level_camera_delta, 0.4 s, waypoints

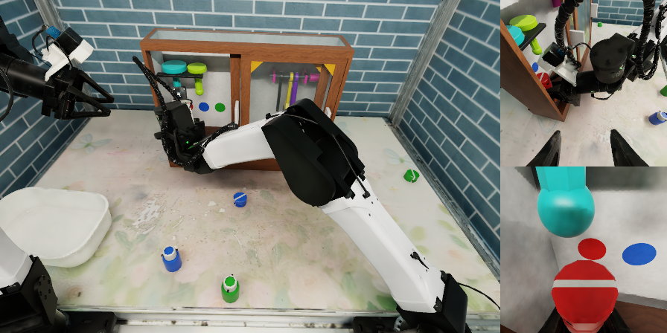R -166 397 600, -19 24 95, 98 1 19, 34. L -284 266 463, 85 49 20, 23 -1 -97, 50. Camera 522, 2 68 74, 100 -3 0

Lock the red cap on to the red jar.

R497499500500499500466 L500500500500500500501
